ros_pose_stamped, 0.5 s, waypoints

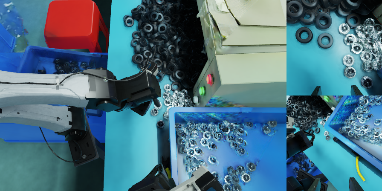R 189 -6 270, 45 53 -72, 28 -85 -45, 38. L 241 236 102, 46 22 -86, 56 -82 9, 39. Camera 142 -8 744, 14 36 -92, 93 -37 0
right_pose: {position: {x: 0.1890, y: -0.0057, z: 0.2700}, orientation: {x: -0.925, y: -0.076, z: -0.262, w: 0.264}}
right_gripper: {position: 0.0385}
left_pose: {position: {x: 0.2409, y: 0.2355, z: 0.1024}, orientation: {x: -0.917, y: -0.297, z: -0.264, w: 0.035}}
left_gripper: {position: 0.0390}

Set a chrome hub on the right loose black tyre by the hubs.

right_pose: {position: {x: 0.1886, y: -0.0049, z: 0.2695}, orientation: {x: -0.924, y: -0.078, z: -0.261, w: 0.267}}
right_gripper: {position: 0.0395}
left_pose: {position: {x: 0.2439, y: 0.1999, z: 0.0844}, orientation: {x: -0.941, y: -0.155, z: -0.296, w: 0.052}}
left_gripper: {position: 0.0337}
